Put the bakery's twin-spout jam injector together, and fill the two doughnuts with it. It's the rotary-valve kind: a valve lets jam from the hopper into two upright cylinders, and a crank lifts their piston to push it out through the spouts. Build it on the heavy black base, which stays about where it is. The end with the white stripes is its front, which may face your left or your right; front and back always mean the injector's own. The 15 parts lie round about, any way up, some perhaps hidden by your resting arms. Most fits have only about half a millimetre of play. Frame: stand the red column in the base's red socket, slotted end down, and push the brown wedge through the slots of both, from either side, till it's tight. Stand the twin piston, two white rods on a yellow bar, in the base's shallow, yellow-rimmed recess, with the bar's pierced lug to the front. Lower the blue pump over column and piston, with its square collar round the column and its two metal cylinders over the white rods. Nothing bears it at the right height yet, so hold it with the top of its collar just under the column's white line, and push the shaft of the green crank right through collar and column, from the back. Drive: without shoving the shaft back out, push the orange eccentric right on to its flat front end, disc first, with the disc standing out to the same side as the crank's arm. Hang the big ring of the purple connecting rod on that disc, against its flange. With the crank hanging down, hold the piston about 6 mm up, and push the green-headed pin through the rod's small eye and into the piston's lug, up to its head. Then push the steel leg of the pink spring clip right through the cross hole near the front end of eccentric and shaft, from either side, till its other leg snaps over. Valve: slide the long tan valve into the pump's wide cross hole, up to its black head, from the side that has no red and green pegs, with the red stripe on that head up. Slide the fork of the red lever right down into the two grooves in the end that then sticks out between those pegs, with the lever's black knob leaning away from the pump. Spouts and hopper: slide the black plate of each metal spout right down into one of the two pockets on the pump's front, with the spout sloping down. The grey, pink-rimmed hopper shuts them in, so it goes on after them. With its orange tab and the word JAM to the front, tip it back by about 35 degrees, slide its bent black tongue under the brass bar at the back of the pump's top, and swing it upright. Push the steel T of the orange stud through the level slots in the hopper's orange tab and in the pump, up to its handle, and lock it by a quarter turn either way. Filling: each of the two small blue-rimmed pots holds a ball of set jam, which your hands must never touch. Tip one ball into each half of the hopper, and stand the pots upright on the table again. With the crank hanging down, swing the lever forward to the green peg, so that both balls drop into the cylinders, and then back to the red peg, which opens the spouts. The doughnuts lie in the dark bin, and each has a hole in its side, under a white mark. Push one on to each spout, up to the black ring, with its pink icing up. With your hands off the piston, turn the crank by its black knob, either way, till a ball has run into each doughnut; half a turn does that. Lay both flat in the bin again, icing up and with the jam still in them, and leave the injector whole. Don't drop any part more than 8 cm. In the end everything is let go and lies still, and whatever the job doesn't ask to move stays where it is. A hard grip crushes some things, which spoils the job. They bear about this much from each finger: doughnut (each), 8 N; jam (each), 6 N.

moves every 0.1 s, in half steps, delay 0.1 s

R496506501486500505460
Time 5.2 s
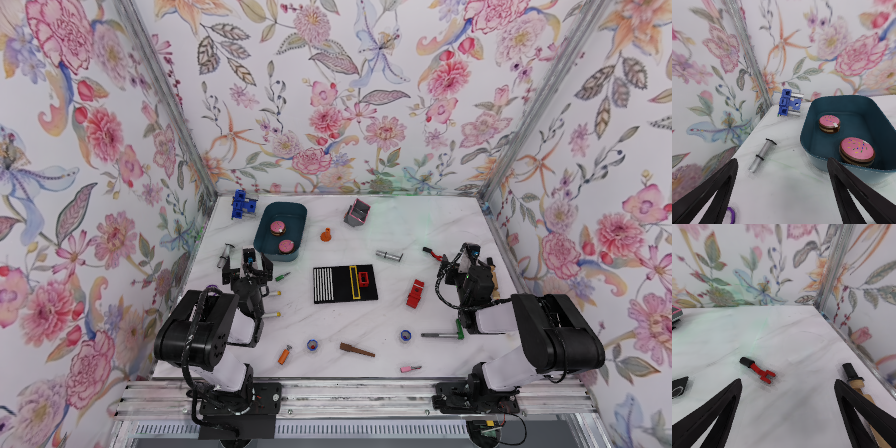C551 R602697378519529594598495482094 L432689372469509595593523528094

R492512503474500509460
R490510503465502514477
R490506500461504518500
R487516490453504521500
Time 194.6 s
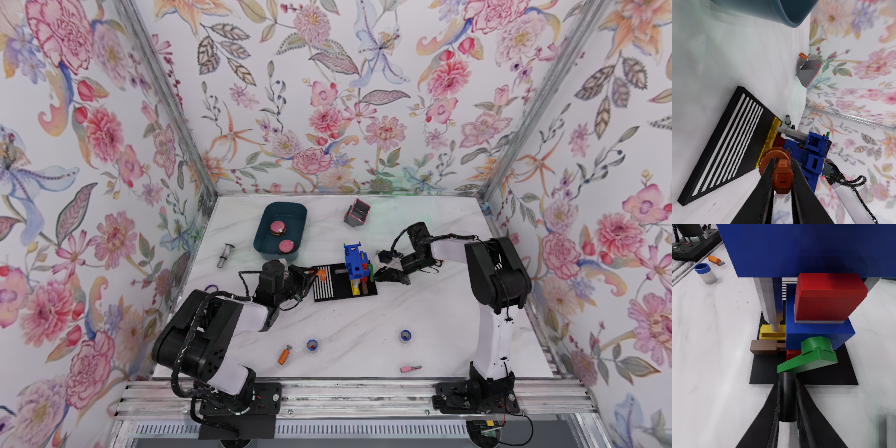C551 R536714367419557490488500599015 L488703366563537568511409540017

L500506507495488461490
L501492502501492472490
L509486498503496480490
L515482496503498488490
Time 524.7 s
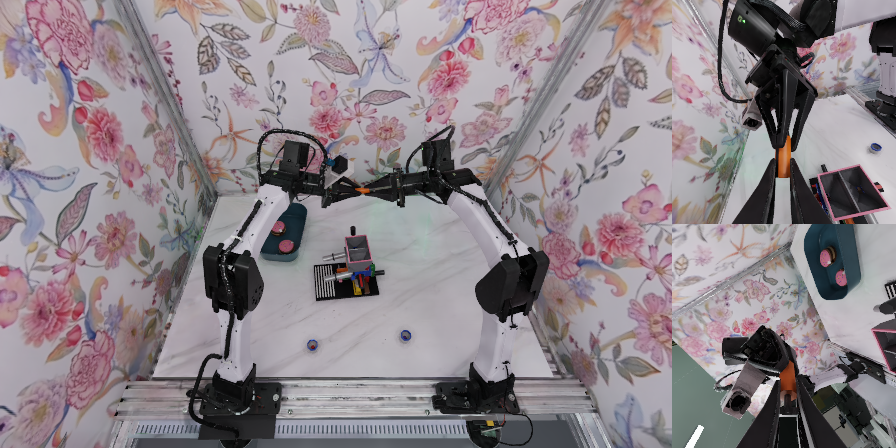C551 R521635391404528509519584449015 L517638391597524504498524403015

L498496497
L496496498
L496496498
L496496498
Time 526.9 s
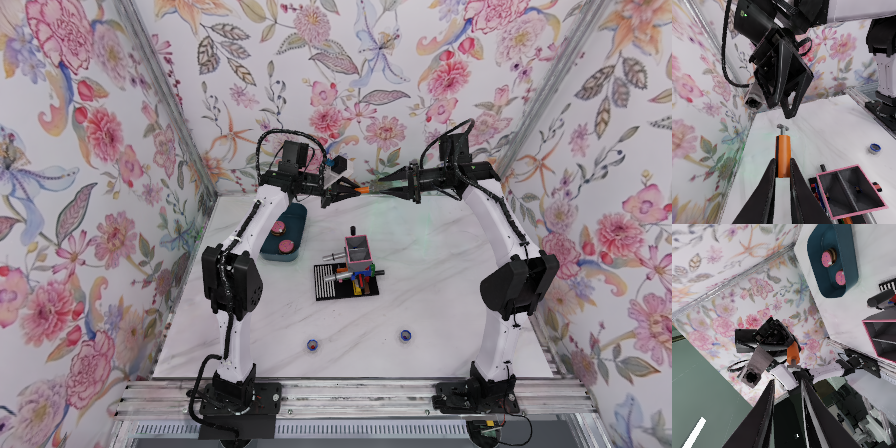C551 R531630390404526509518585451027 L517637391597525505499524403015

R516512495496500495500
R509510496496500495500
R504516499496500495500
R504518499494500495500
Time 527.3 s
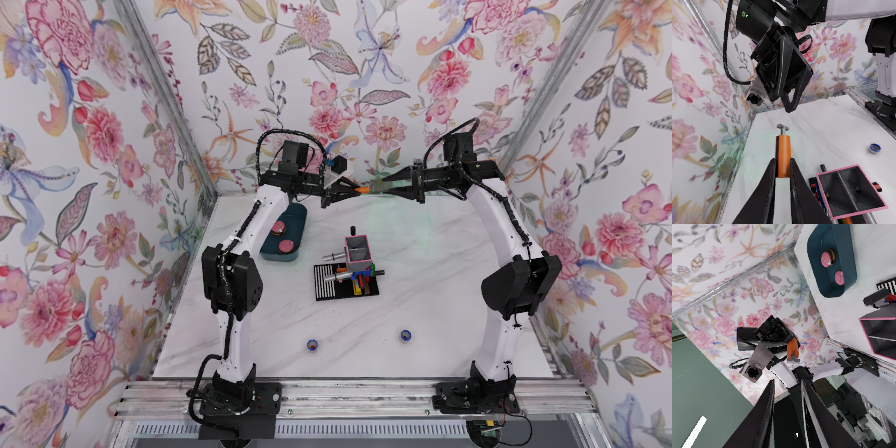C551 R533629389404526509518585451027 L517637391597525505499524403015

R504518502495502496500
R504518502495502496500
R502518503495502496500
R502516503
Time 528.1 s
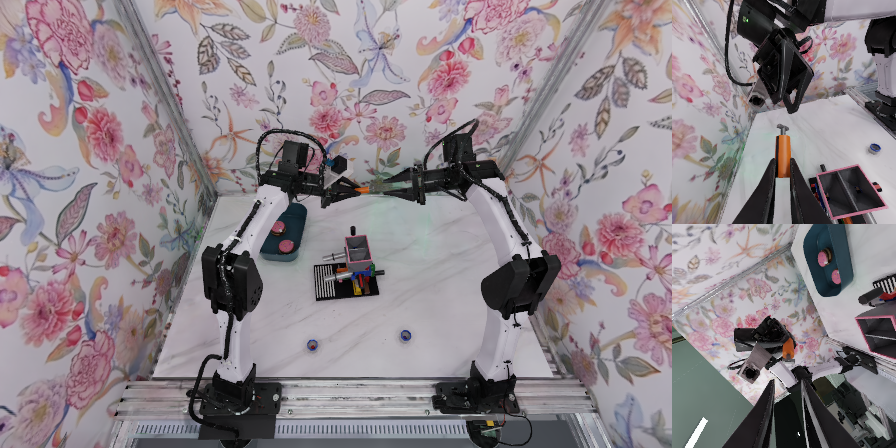C551 R533631389404527508519584449027 L517637391597525505499524403015

R500504503
hold
hold
hold
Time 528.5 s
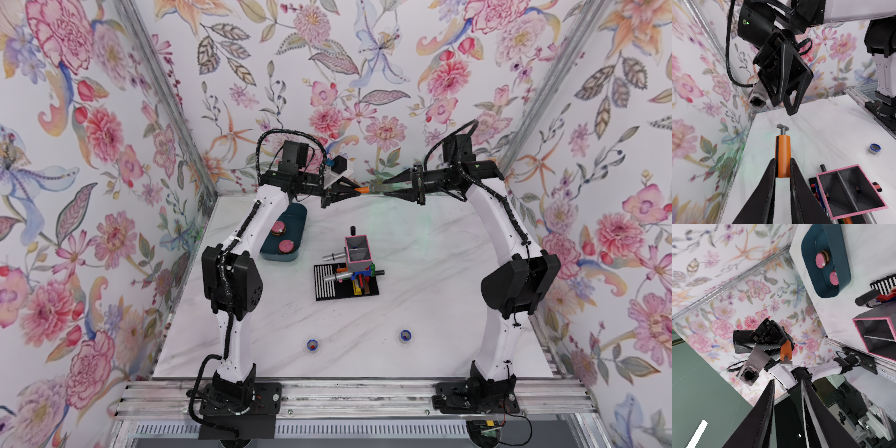C551 R533632389404528509519583449027 L517637391597525505499524403015

hold
R492490473507502492500 L490522490491500504490
R486480445513502485500 L480544480482500509490
R486466425518504481500 L472560473475502514490
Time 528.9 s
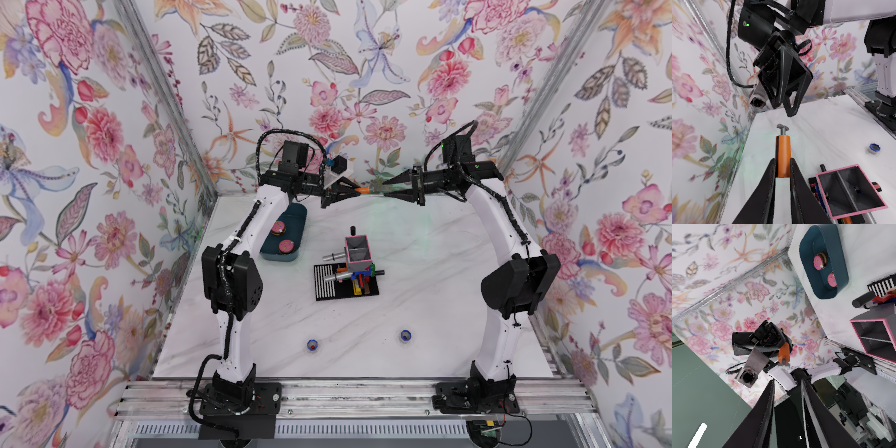C551 R533635389406531510522581446027 L517639390597526504498522403015

R482444401530504477500 L456566463467500515490
R486438390538506474500 L446564456465500517490
R493452405535506476500 L446560453465500514490
R498474421533508475500 L439548446464498512490
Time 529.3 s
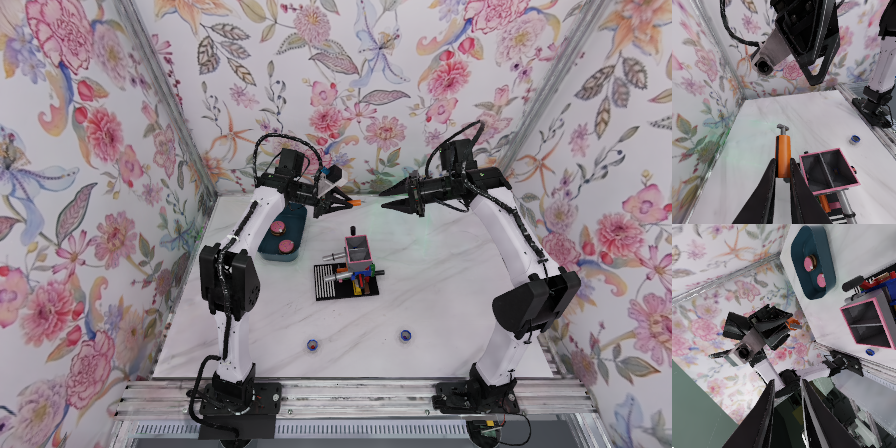C551 R529629374410541514532585457027 L510649387594534501498507400015

R501492432531510471500 L434538440463498511490
R500502444528510474500 L440528440464498509490
R502498443535508471500 L437532440460498508490
R505498441543510470500 L435542439454498505490
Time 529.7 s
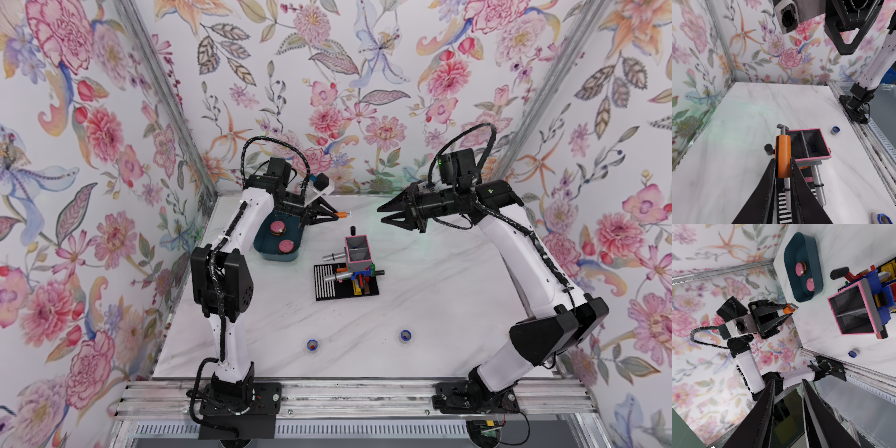C551 R528632363417552521543583465027 L500654381592539498502491400015

R507494457536508478500 L454534450461498502490
R508496464540508477500 L463544455457498500490
R507498477545510476500 L472558461454498500490
R506514478548510471500 L479576463447500500490
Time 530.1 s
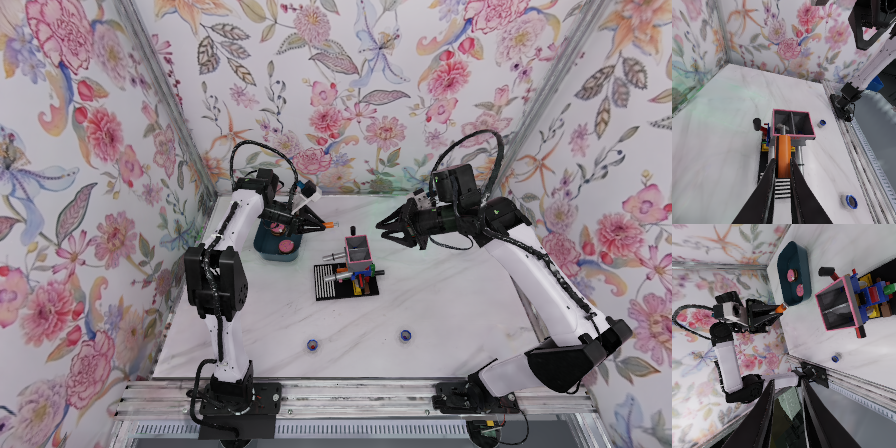C551 R528636355426560529555580475027 L493660376591541494505475403015

R500510477549508472500 L484592469443498498490
R505494494545510480500 L490584480450498498490
R505492504544510482500 L497590477450500498490
R503494510545510483500 L502586476453500498490
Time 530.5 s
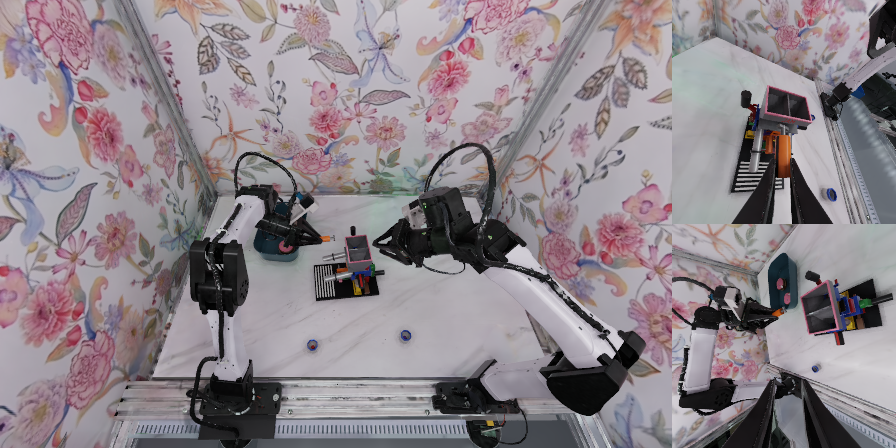C551 R526642350435566539567573488027 L490672373590541486506456410015

R500496507541508484500 L503584475455500497490
R496498505543508484500 L507590470453500498490
R494496509548510484500 L510592467452500499490
R494492509543508487500 L513578470456500498490
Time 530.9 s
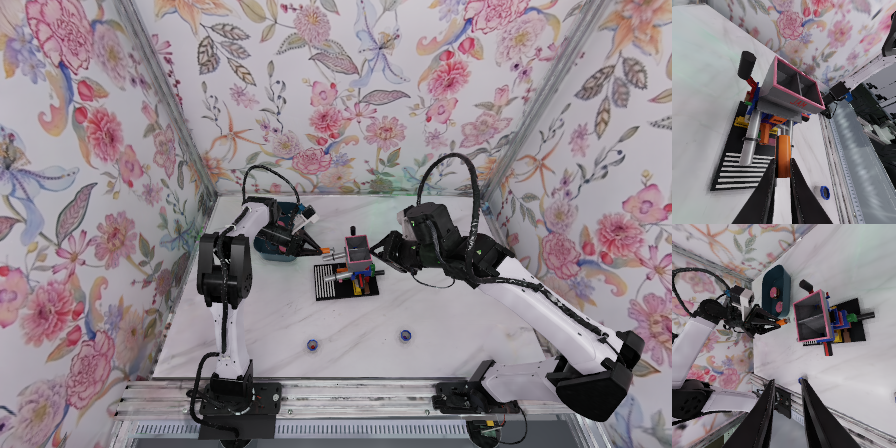C551 R524650348444568548576564498027 L490684370590539480507442419015

R491498512546508485500 L531558479465500497490
R487504515552510483500 L551540484472500496490
R480520510554508479500 L545522486479498496490
R477524513556508478500 L528516491481498495490
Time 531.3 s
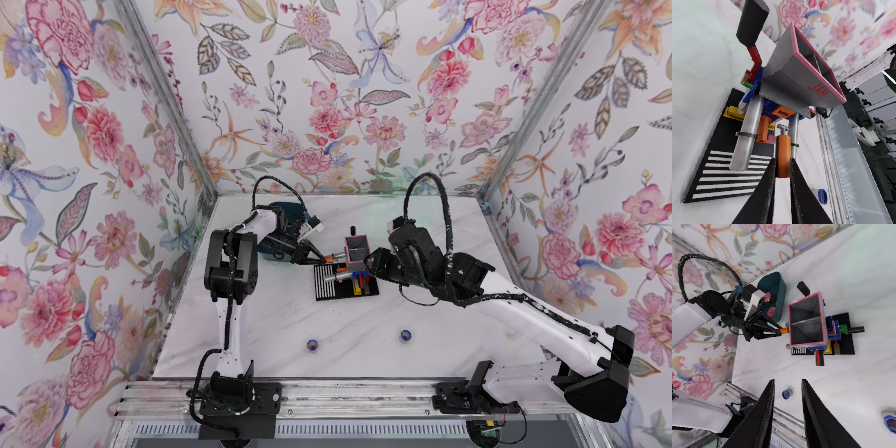C551 R521659347453566558585551510027 L496691368589538474506435424015

R478522517557510479500 L510512493482496496490
R476526518557510479500 L502508496484496495490
R482510519545510486500 L501508494485496497490
R487514515540510487500 L501508494485496497490
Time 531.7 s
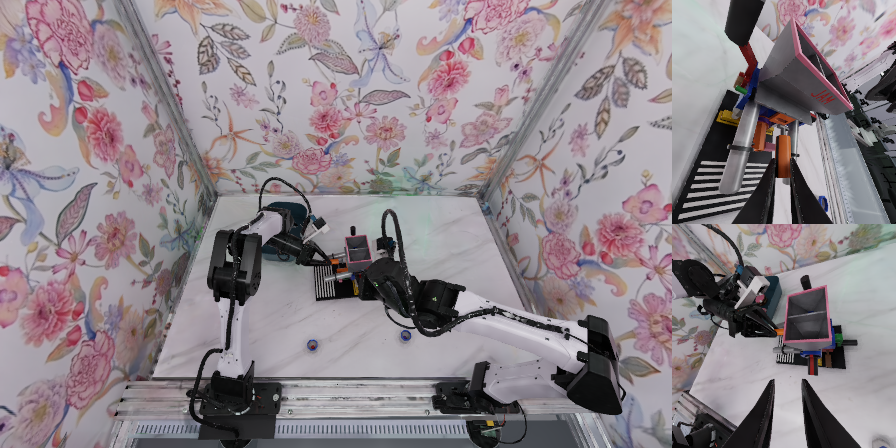C551 R517671345463560570592533521027 L497691368589537474506434425015

R487516513542510488500 L501510494485496497490
R489518506537508489500 L500510493486498498490
R494530502535508486500 L498508494490498500490
R496518505533508490500 L498502494
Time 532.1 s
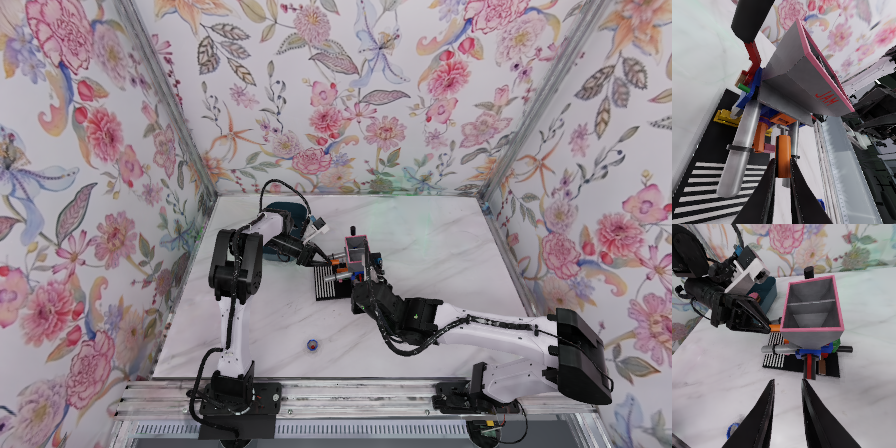C551 R516680345469554578595518525027 L497693367590534473506430429015

R498514504531508491500 L499498496
R497506502526506495500 L500496497
R500500503523506497500 L499496498
R501494504520506500500 L499496498
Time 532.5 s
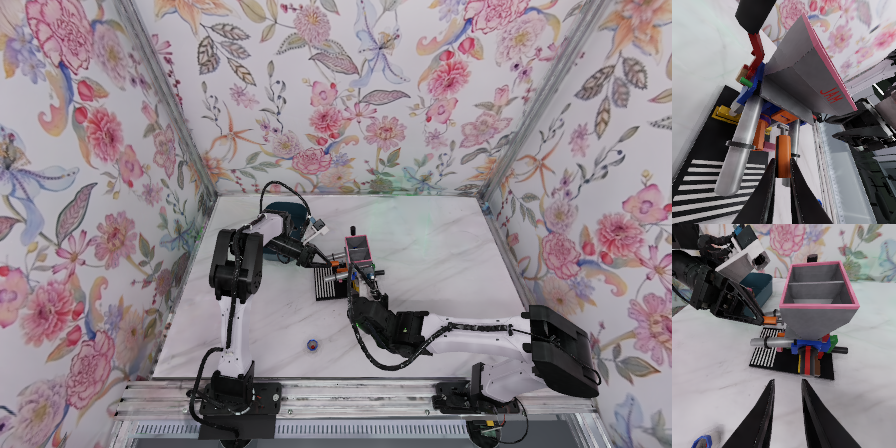C551 R516687344474549583596507527027 L497693367590534473506429430015

R502494503517506499500 L500496500
R501494502516506501500 L500496500
R501494502513506500500 L500496500
R502496499511506502500 L500496500
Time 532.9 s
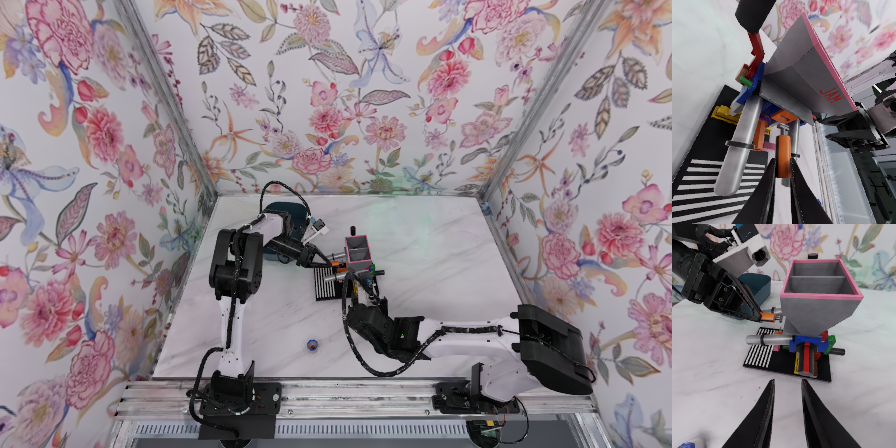C551 R517689343476546586596502527027 L497693367590534473506428430015

R503496500511504502500 L500496500
R503496500511504502500
R501492502510504503500
R498486501509504506500
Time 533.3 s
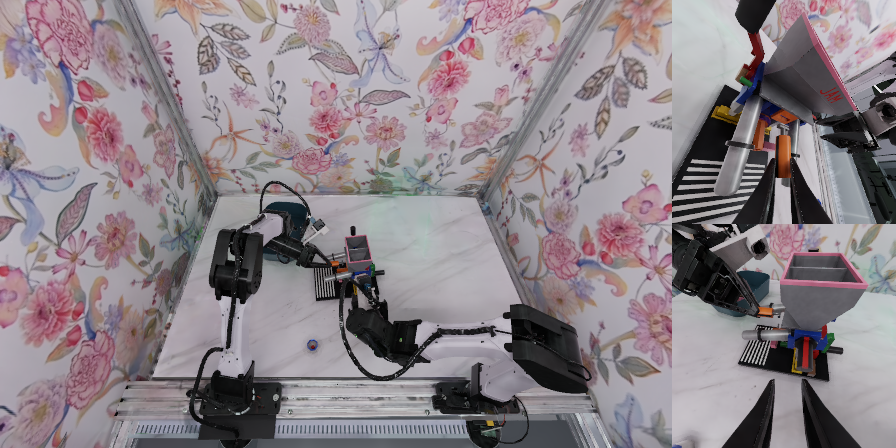C551 R517692343477545587596498527027 L497693367590534473506428430015

R498482501508504507500
R498482501508504507500
R500482503506504505500
R498484501506504505500
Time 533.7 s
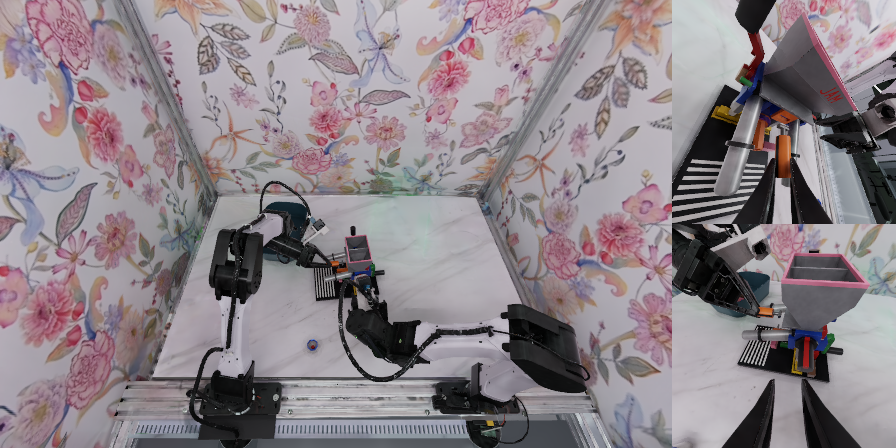C551 R517691343477543587596498526027 L497693367590534473506428430015

R500486500504504505500
R500488500504504505500
R501492502
R498492501
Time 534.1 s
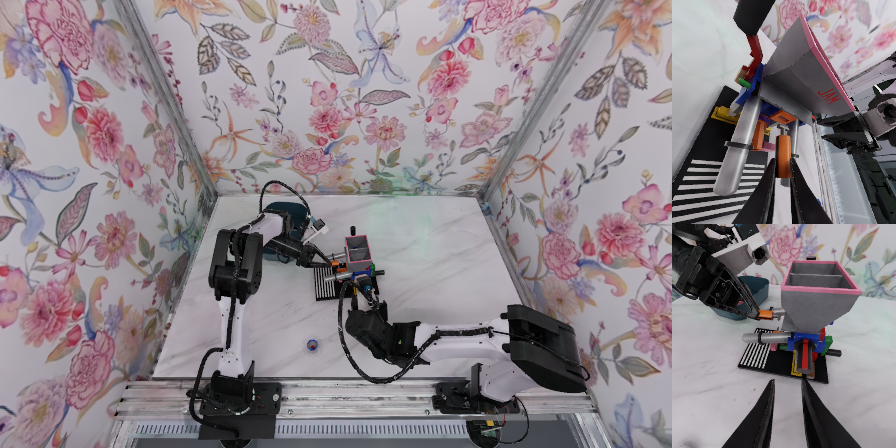C551 R517690343478541588597498525027 L497692367590534473506429430015

R498494501
R498496501
R497496500
R497496500
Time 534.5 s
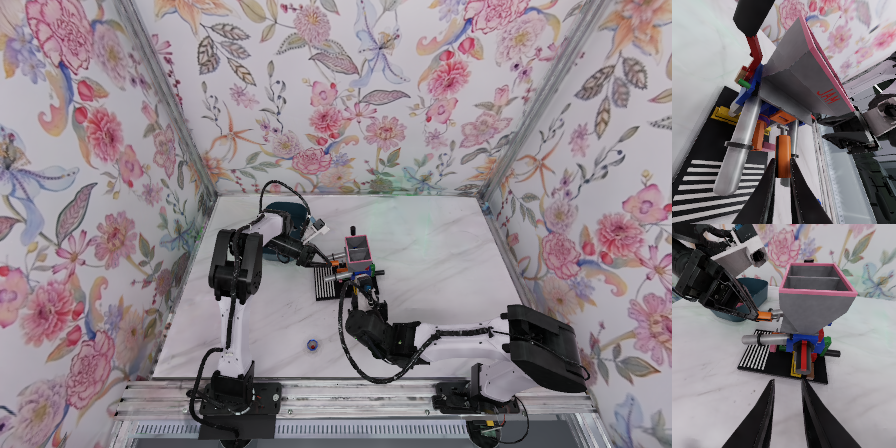C551 R517690343478541589597499524027 L497692367590534473506429430015

R497496500
hold
hold
hold
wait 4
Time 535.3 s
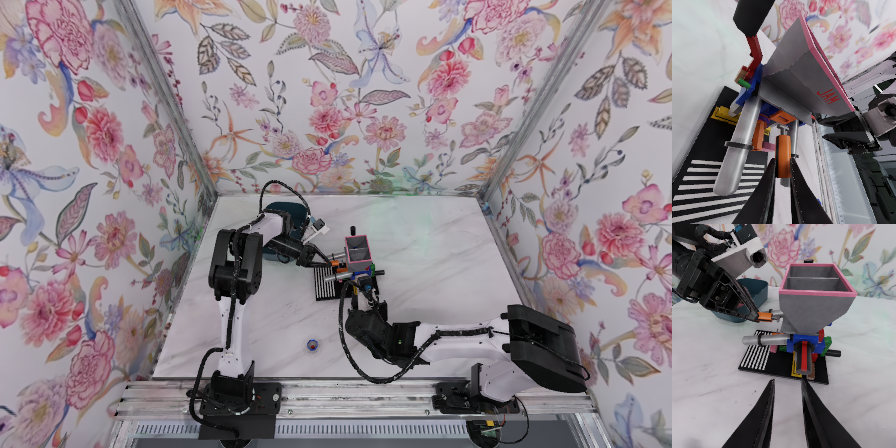C551 R517689343478540589597500524027 L497692367590534473506429430015

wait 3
L503500500
L507500502
L510500503
L512500506
L511500504
L510500503
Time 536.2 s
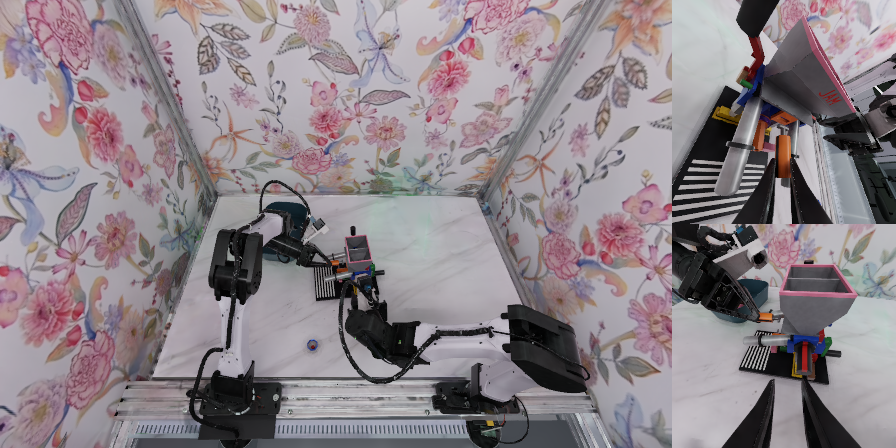C551 R517689343478541589597500524027 L497693367590534474507428430015

L507500502
L507498502
L507498502
L506498501
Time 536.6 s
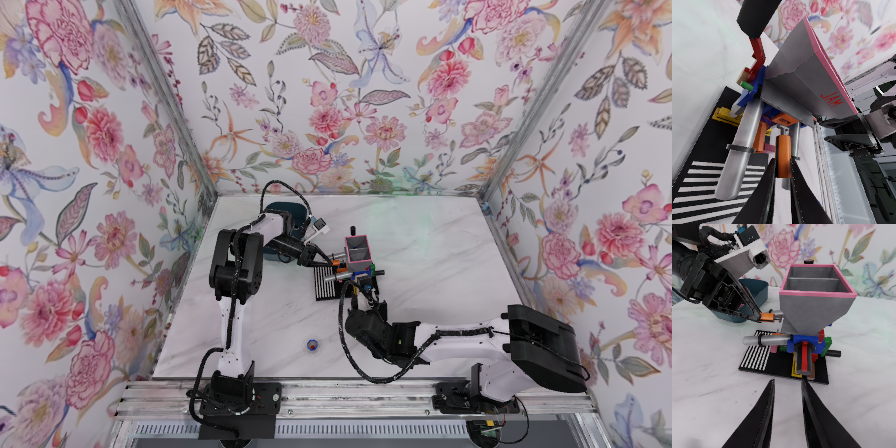C551 R517689343478541589597500524027 L498693367590535474507429430015

L504498502
hold
hold
hold
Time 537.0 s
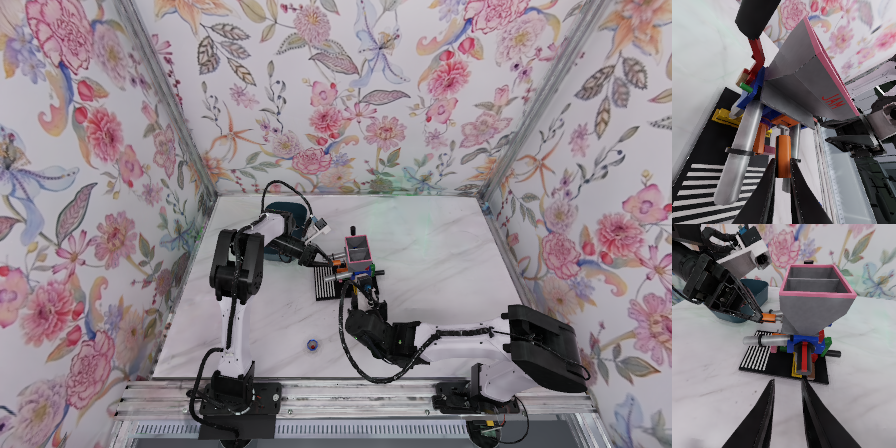C551 R517689343478541589597500524027 L498693367590535474507429430015

L502496499
L503496498
L503496498
L503500498
L502502496
L500504497
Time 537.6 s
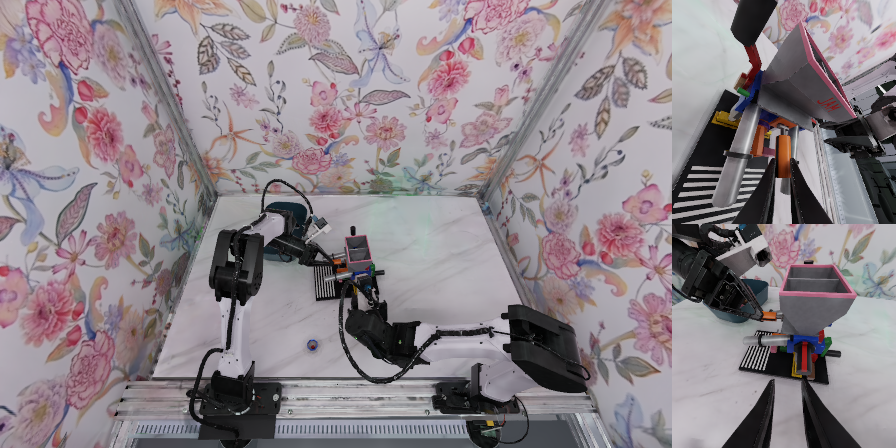C551 R517689343478541589597500524027 L499692367590535474507430429015

L500504497
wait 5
L504500499
L510500500500500497490
L508500501
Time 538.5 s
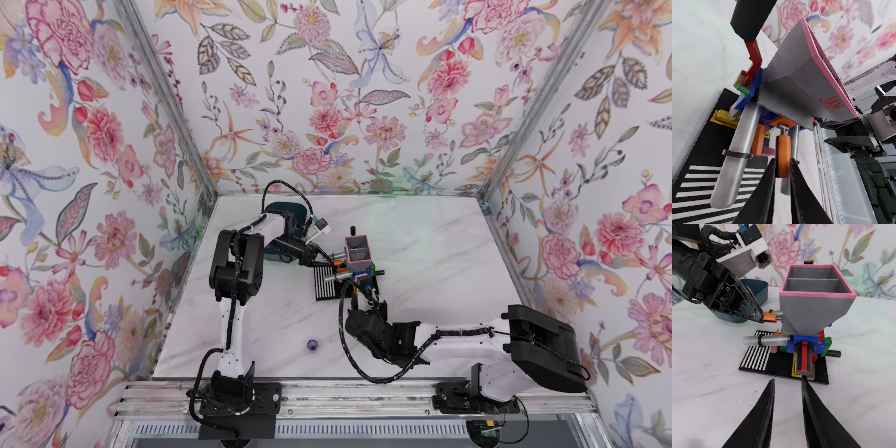C551 R517689343478540589597500524027 L499693367590535474507429430015

L506498501
hold
hold
hold
L502498503
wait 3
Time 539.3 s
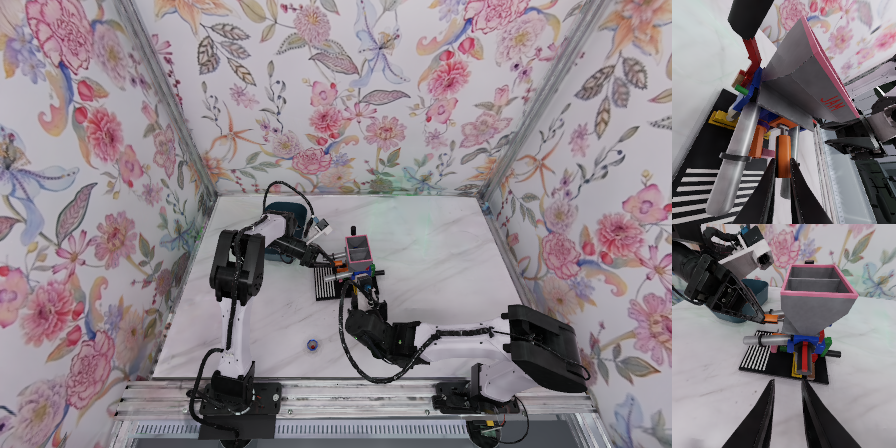C551 R517689343478540589597500524027 L500693367590534474507429430015

hold
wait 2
L495498504
L490498503
L490498503
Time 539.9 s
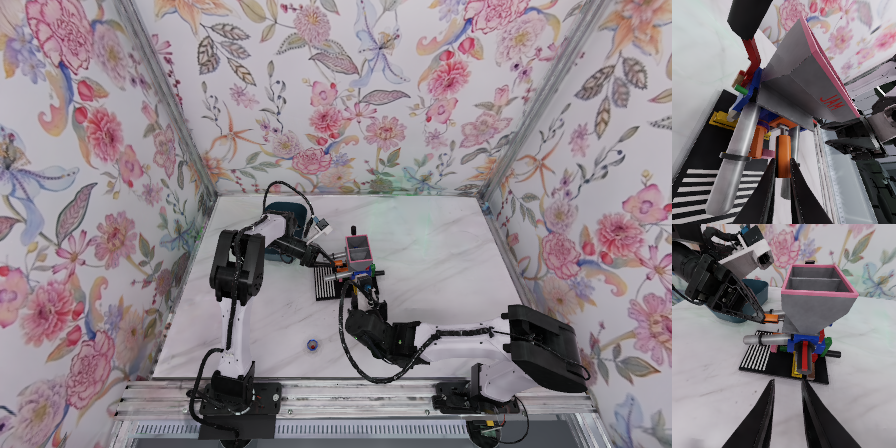C551 R517689343478540589597500524027 L500693367590534474506429430015

L491498504
L491500504
L492500503
L492502503
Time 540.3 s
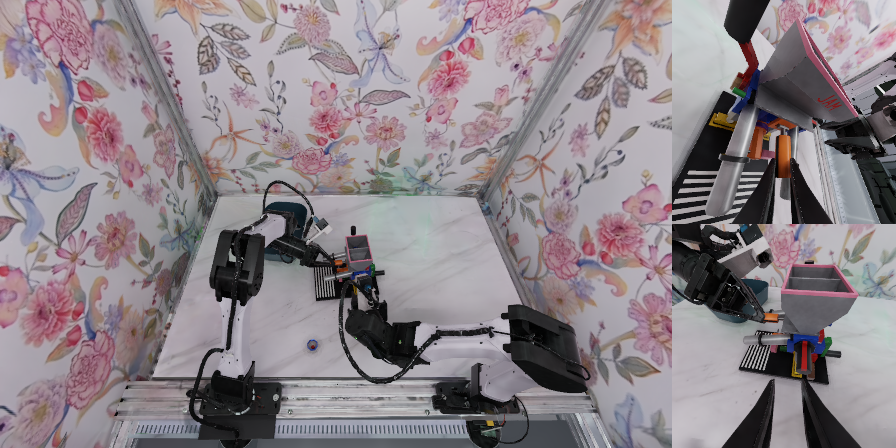C551 R517689343478541589597500524027 L500692367590534474506430429015

L491502502
L494502502
L494506502
L494508502
